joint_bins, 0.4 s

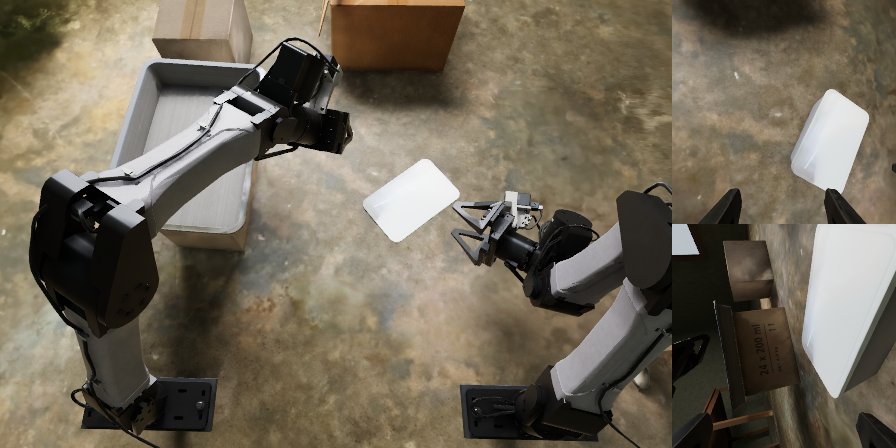R joints -12 122 23 62 -59 59, 335 -229 153, 59 75 -29, -21 -21 -96, 91. L joints -30 121 98 -30 11 -16, 460 15 260, 41 -44 -80, -37 -88 30, 54. Camera 54 0 879, 35 1 -94, 2 -100 -1

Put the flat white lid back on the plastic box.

128 128 128 128 128 127 254 128 128 128 128 128 128 152
